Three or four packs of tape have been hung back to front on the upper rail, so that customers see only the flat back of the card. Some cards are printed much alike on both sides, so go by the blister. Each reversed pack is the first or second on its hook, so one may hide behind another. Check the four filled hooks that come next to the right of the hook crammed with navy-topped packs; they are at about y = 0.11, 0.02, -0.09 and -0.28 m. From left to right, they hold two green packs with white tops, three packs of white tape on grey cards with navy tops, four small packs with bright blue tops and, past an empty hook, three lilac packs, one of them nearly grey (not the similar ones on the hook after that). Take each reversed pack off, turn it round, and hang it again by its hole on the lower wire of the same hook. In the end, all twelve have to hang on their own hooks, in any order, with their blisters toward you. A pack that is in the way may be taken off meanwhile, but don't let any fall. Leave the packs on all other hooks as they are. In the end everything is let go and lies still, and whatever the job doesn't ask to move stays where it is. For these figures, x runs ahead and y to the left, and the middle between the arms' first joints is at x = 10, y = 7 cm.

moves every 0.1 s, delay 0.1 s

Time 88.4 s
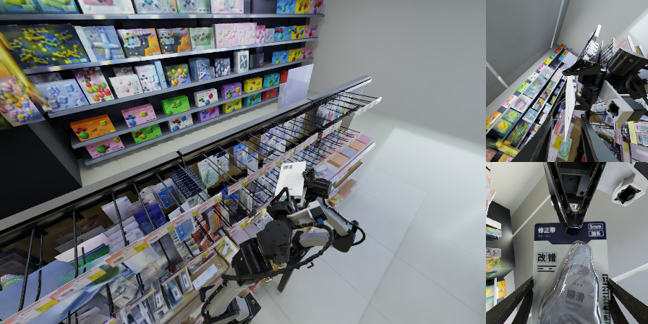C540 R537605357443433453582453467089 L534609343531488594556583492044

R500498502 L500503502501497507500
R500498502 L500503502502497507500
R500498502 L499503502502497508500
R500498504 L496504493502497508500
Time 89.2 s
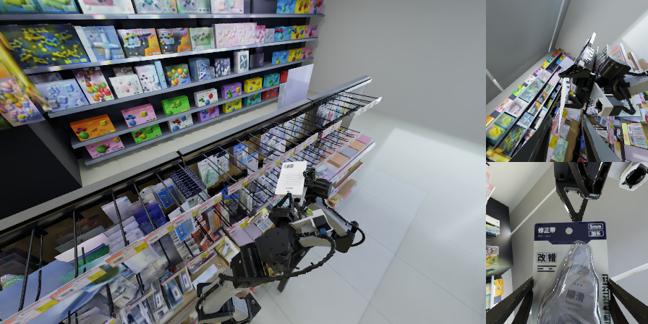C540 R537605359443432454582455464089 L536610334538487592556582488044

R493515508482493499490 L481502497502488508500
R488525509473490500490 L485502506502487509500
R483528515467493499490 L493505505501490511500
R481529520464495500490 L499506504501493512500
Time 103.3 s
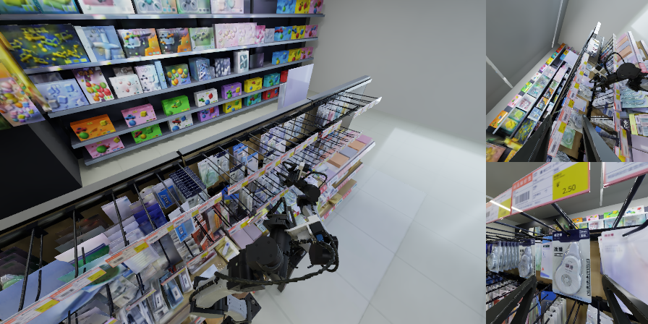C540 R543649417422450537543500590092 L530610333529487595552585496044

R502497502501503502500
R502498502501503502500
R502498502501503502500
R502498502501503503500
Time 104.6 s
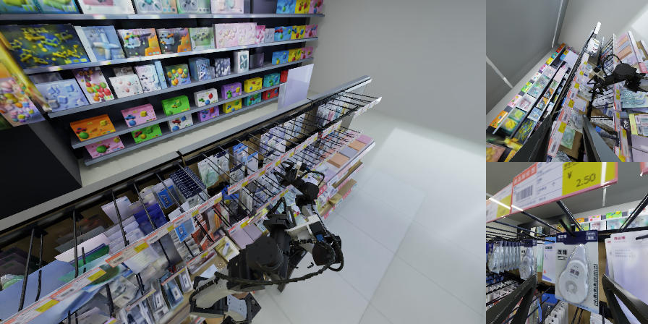C540 R537645416421449533541496591092 L530610333529487595552585496044

R479506532497511502500
R476507529497511501500
R480503522499510501500
R485499519500510502500
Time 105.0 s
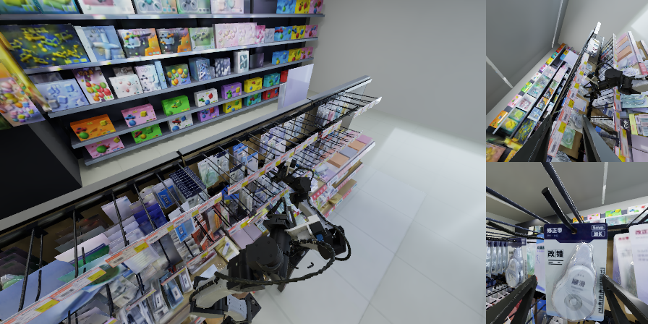C540 R526648424421451538543500590092 L530610333529487595552585496044

R498496514501517502500
R505498510501524502500
R509499509501530502500
R513498508501534502500
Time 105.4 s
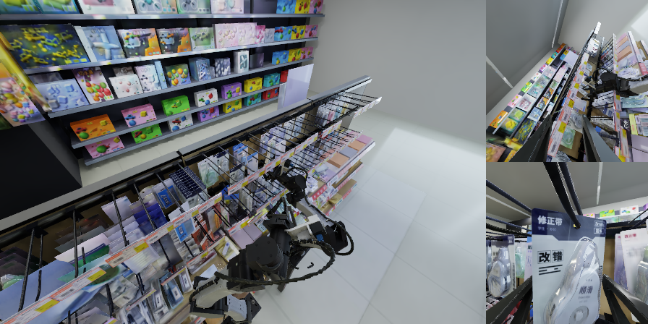C540 R524647425426450546553499585092 L530610333529487595552585496044

R513502512500528501500
R512506516498522500500
R511507515498515499500
R509506511498510500500
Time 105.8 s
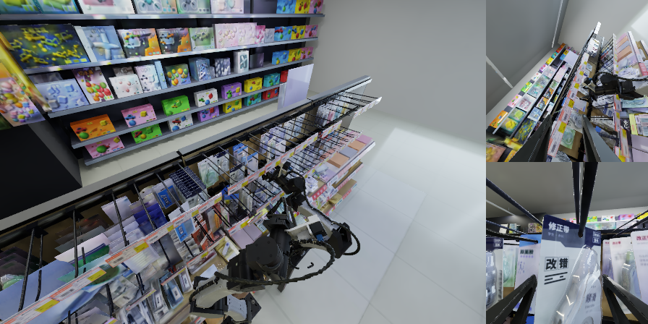C540 R525646426436449558567499574092 L530610333529487595552585496044

R506505507499507500500
R505504505499506500500
R504503504500505500500
R504504504500505500500
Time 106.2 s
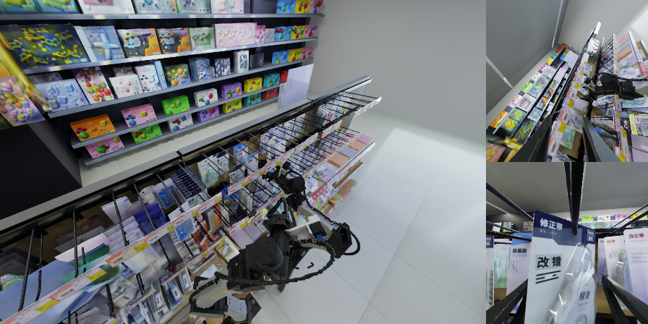C540 R526647427437449559569500572092 L530610333529487595552585496044

R504503503500505500500
R504503503500505500500
R505503503500505500500
R504503503500504500500
R504503503500504500500
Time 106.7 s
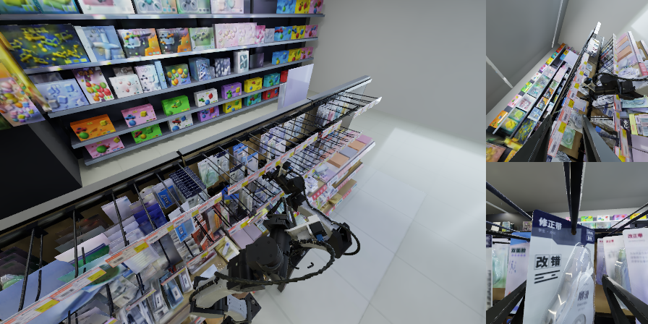C540 R526647427438449560569499572092 L530610333529487595552585496044

R504503503500504500500
R503503502500504500500
R503503502500504500500
R503503502500504500500
R504503503500504500500
R504503503500504500500
R504503503500504500500
R503503502499504500500
R503503502499504500500
R503503502500503500500
R503502501
R503502501
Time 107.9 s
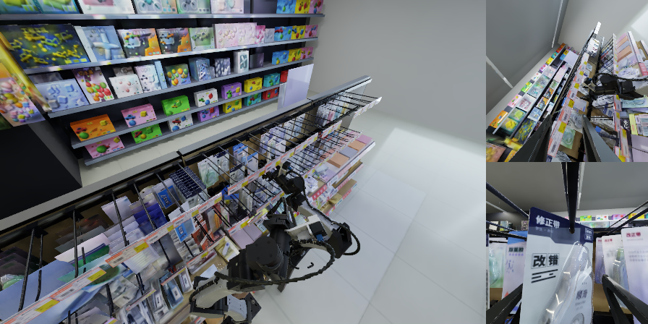C540 R526647427438450561570499571092 L530610333529487595552585496045

R503502501
R502502500
R502502500
R502502500
R502502500
R502502500
R502502500
R502502500
R502502500
R502501500
R503500500
R503500500
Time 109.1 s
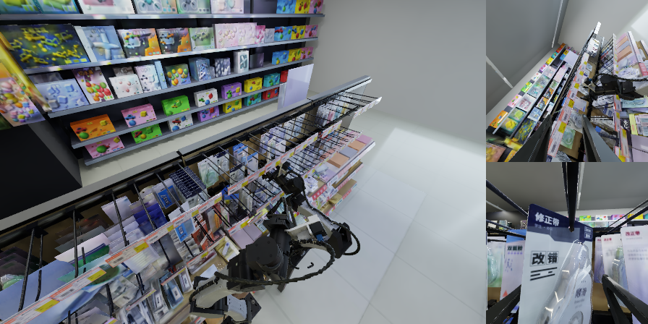C540 R526647428439450561571499570092 L530610333529487595552585496045

R502500500
hold
R501500500500501501460
R501500500500501501460
R501501500500501501460
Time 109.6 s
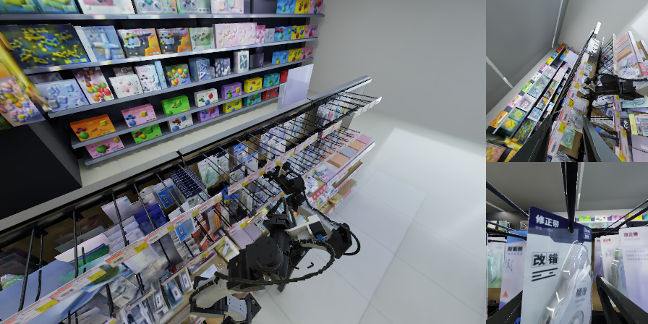C540 R527647428439450561572499570061 L530610333529487595552585496045

R501500500500501500460
R501501500499501500460
R501501500499500500460
hold
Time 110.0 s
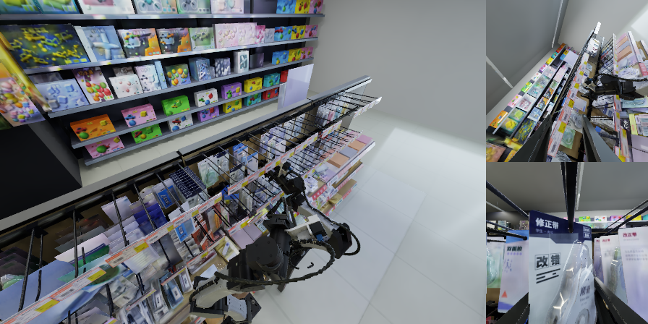C540 R527647428440449562572499570061 L530610333529487595552585496045

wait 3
R500501500499500501533
R500501501499500501533
R500501501499500500529
hold
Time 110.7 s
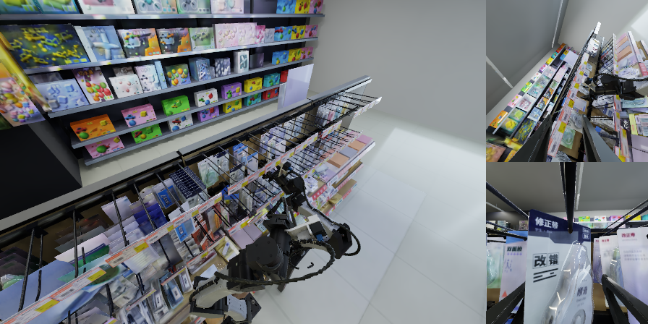C540 R527647428440449562572499569092 L530610333529487595552585496045

hold
hold
hold
hold
hold
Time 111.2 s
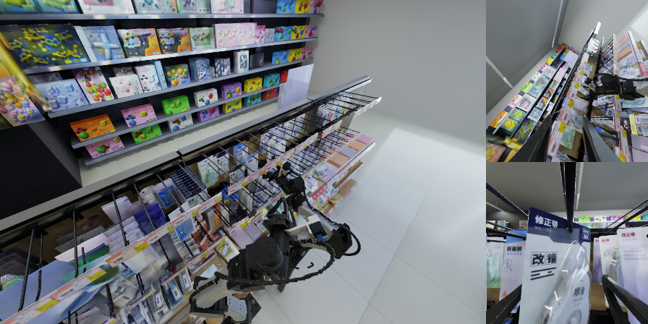C540 R527647428440450562572499569092 L530610333529487595552585496045

hold
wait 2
R499499500500494501500
R499499499500489501500
R498499498500484501500
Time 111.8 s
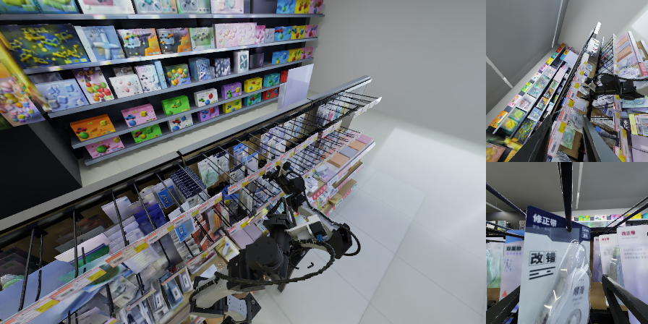C540 R528648428439450561571501571092 L530610333529487595552585496045

R495499496501480500500
R492499493501477500500
R491497491502476500500
R492496490502481500500
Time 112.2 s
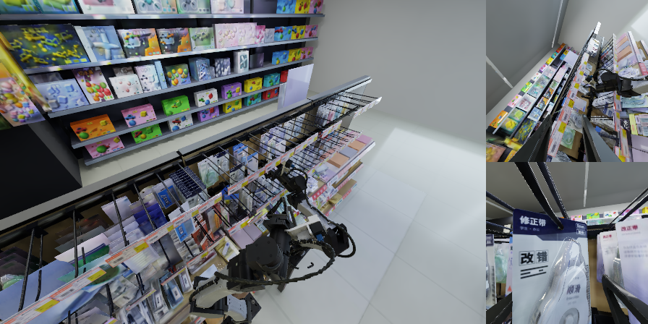C540 R528648429430451551558502581092 L530610333529487595552585496045

R494495489503487500500
R496494489503492500500
R498494492503495500500
R499495495503497500500
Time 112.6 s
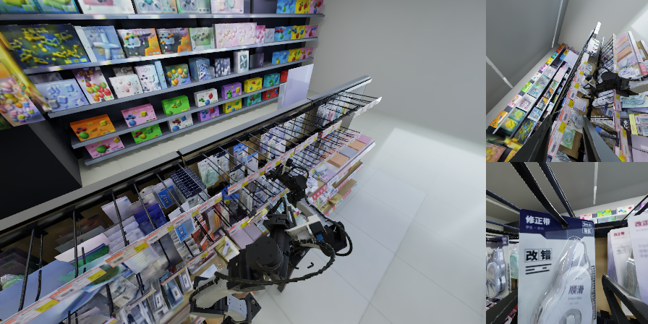C540 R526648428425451544550503587092 L530610333529487595552585496045

R500495497503498500500
R500495498
R500496499
R500496499
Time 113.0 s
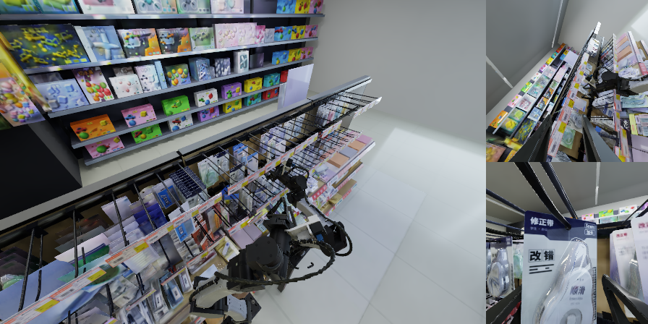C540 R526648427425450543548502587092 L530610333529487595552585496045

R500497499
R500497499
R500497499
R500497499
R500497499
R500497500
R500498500
R500498500
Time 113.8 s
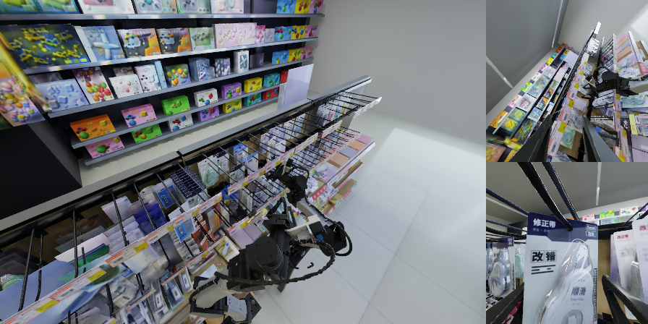C540 R526648427424450542548501588092 L530610333529487595552585496045

R500497500
R500497500
R498497500500497501500
R496497500500494501500
R496496500499490501500
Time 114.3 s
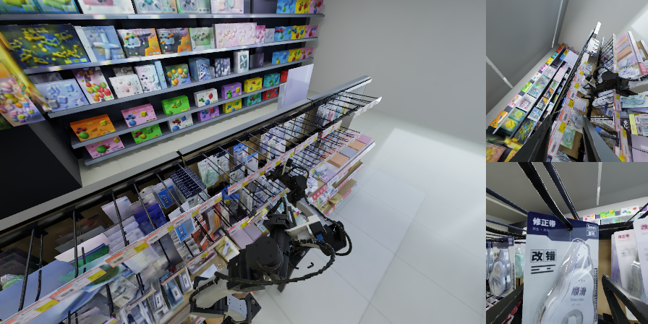C540 R525648427423450540545502589092 L530610333529487595552585496045

R496495498499487501500
R498494494500484501500
R499493491501483501500
R500494491502487501500
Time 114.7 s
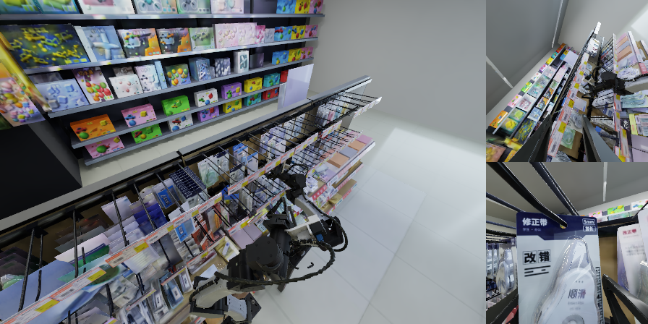C540 R525648428420450532535504593092 L530610333529487595552585496045

R499494490502491501500
R499494491502495501500
R500495494501497500500
R500496497
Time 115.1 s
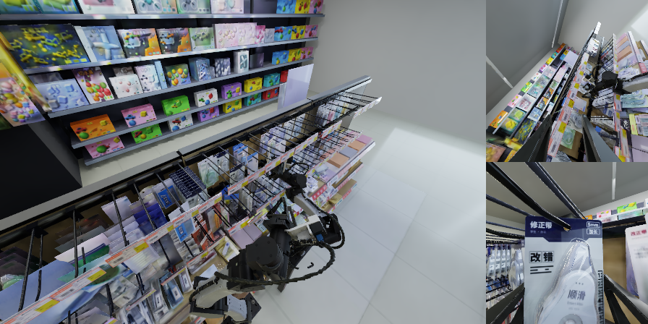C540 R525648426418449526529503596092 L530610333529487595552585496045

R500497498
R500497499
R500497500
R500497500
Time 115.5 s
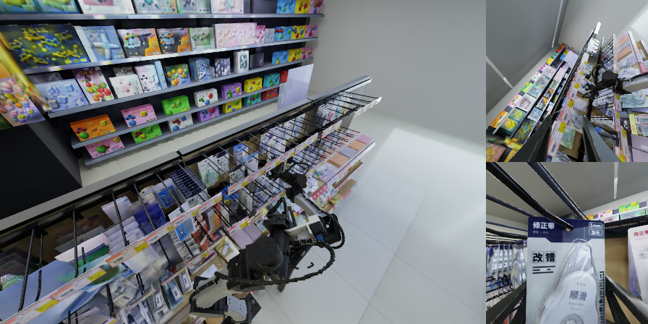C540 R525647426417449525528502596092 L530610333529487595552585496045

R500497500
R500497500
R500497500
R500498500
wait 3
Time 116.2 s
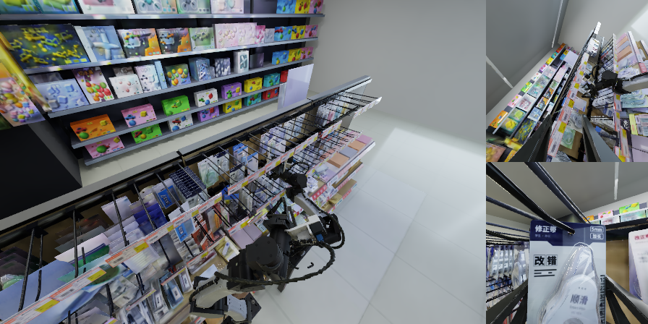C540 R525646426418449525528502596092 L530610333529487595552585496045

hold
R500501501500500500460
R500500500500500500460
R500500500500500500460
R500500500500500500460
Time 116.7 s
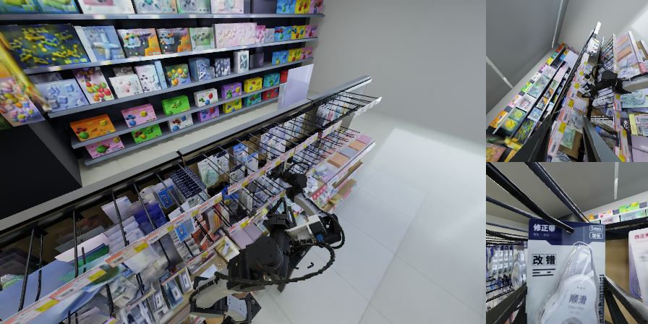C540 R525647426417449525528502596088 L530610333529487595552585496045

R500500500500500500460
hold
R501500500500504500490
R501500501501508500490
R502501502501514500490
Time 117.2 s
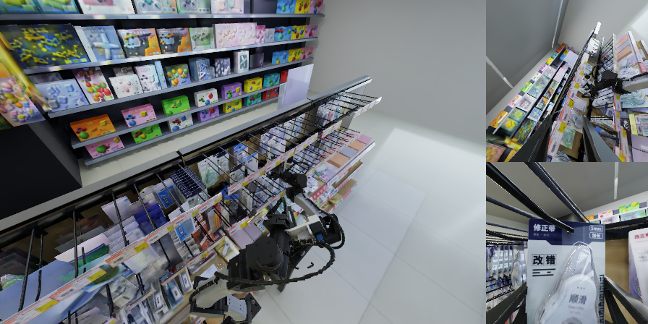C540 R525647426418450526529502596088 L530610333529487595552585496045

R504501503501519500490
R505503504501523499490
R505505505502525498490
R506505506502526497490
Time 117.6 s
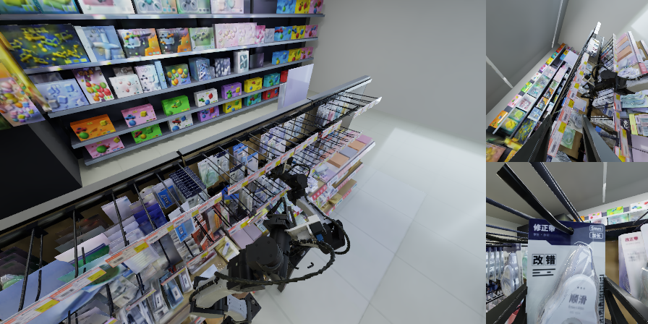C540 R526646426423450540544503590088 L530610333529487595552585496045

R506505506503527497490
R507505506503527497490
R507505506503526496490
R508505505503524496490
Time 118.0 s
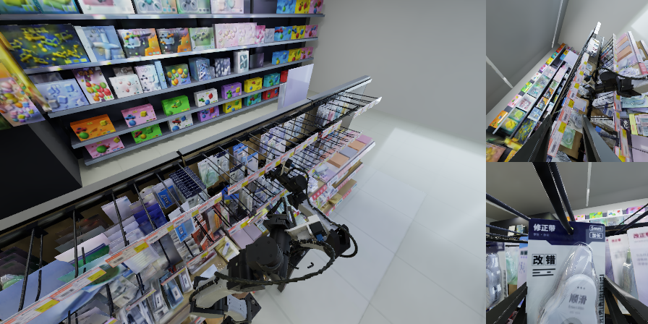C540 R526646426433451556563502577088 L530610333529487595552585496045

R508505504503522496490
R507504503503516497490
R505504503503511497490
R504503502502507498490
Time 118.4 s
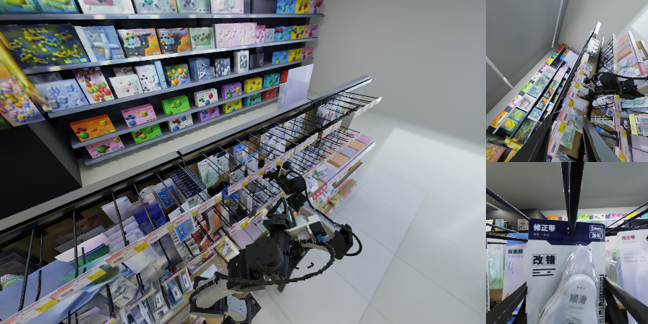C540 R527646427441452565574499567088 L530610333529487595552585496045

R503503501502504499490
R502503499502503499490
R501502499
R501502499
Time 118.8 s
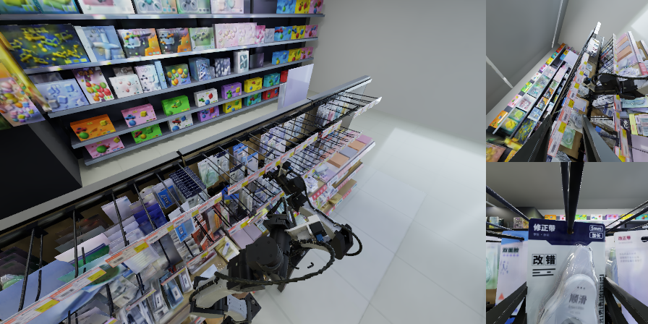C540 R528646428442452566576499565088 L530610333529487595552585496045

R501502499
R501502498
R501502498
R501502498
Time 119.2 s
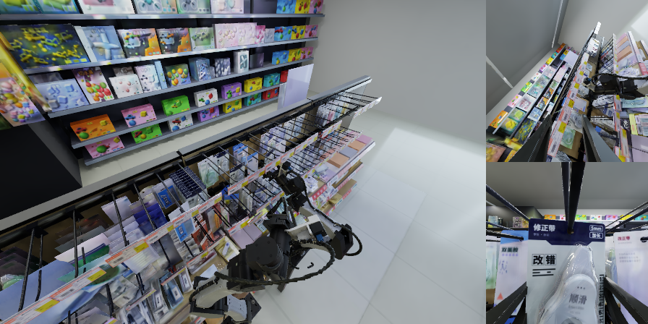C540 R528647428442452566576498565088 L530610333529487595552585496045

R501501498
R501501498
R501501499
hold
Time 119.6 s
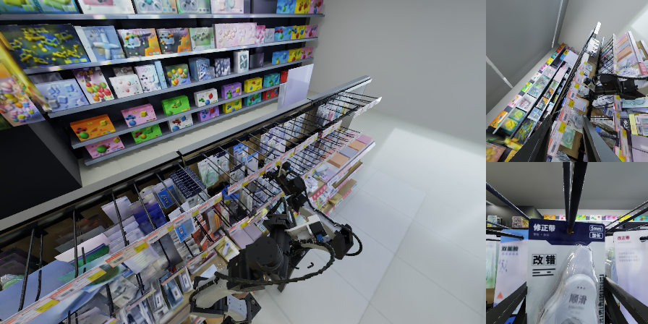C540 R528647428443452566576498564088 L530610333529487595552585496045

hold
hold
hold
hold
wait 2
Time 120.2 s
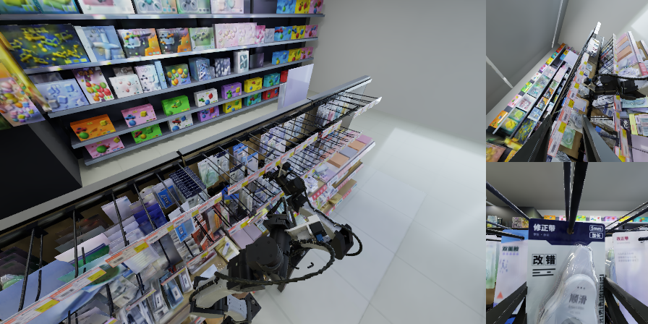C540 R528647427443451566577497564088 L530610333529487595552585496045

hold
hold
R508500490
R517500480
R520498477
